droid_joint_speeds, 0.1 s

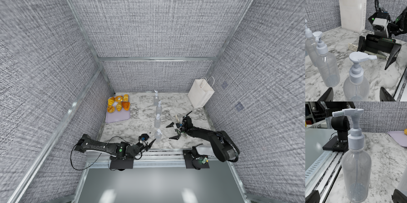R joints 17 76 17 17 -80 -41, 150 -83 137, -18 98 -12, 98 18 -2, 92. L joints -98 33 18 -2 -47 -11, 90 58 216, 63 -75 -20, -76 -64 -2, 55. Camera -120 56 905, 62 -1 -79, -1 -100 0

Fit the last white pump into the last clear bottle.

done
